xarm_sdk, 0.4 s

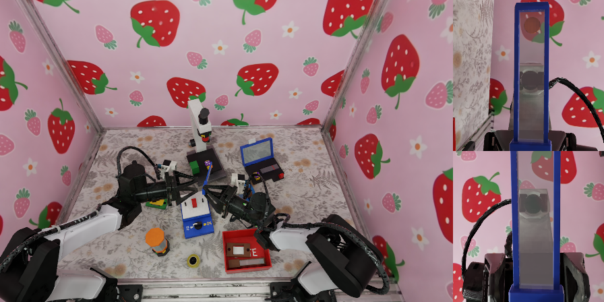R 255 -8 215, 48 87 7, -8 12 -99, 26. L 276 36 216, 26 -95 -15, 8 -13 99, 56. Camera -141 -67 884, 64 -1 -77, -2 -100 -1
right.set_servo_cartesian([255.4, -8.2, 214.6, -86.0, 7.5, -28.4])
right.set_gripper_position(231)
left.set_servo_cartesian([275.9, 36.4, 216.1, 98.6, 2.6, 15.4])
left.set_gripper_position(501)

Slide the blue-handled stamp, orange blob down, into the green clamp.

right.set_servo_cartesian([255.5, -8.0, 217.7, -85.5, 7.4, -28.3])
right.set_gripper_position(139)
left.set_servo_cartesian([294.1, 15.8, 221.2, 96.9, 2.7, 17.6])
left.set_gripper_position(504)
